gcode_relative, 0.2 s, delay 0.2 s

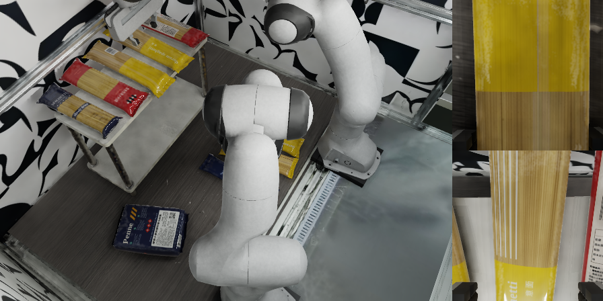R 628 -82 413, -24 -3 -97, 5 -100 2, 77. L 187 -128 11, -3 -1 -100, 22 -98 0, 77. Camera -109 516 1177, 32 -43 -84, -82 -57 -2

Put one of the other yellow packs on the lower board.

T1 G91 G1 X-25.7 Y-13.8 Z0.5 A0.0 B0.0 C0.0 S77.1
T2 G91 G1 X-3.8 Y-1.3 Z0.0 A0.0 B0.0 C0.0 S78.0
